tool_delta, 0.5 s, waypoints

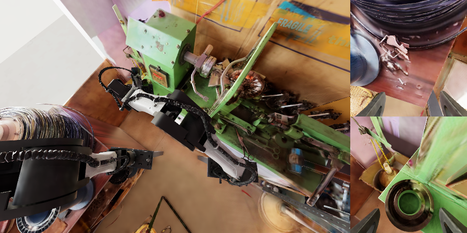R -194 539 335, 5 62 78, 100 -3 -4, 81. L -465 553 -54, -25 97 0, 29 7 96, 74. Camera 666, -5 96 29, 100 5 0

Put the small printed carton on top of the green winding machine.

R493528412501496498494 L515495510510508471499
